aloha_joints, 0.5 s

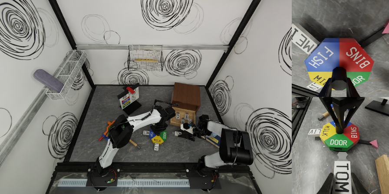R joints -9 85 36 -47 -60 -97, 211 -190 77, 9 86 -51, 100 -10 1, 27. L joints -58 121 102 -69 1 -92, 224 -42 74, -1 -3 -100, 57 -82 2, 26. Camera -137 52 894, 64 -1 -77, 0 -100 1
[-1.005, 2.117, 1.772, -1.213, 0.023, -1.600, 0.28, -0.159, 1.488, 0.633, -0.813, -1.046, -1.687, 0.29]

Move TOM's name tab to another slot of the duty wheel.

[-1.006, 2.112, 1.754, -1.214, 0.000, -0.834, 0.21, -0.159, 1.488, 0.633, -0.823, -1.046, -1.687, 0.21]
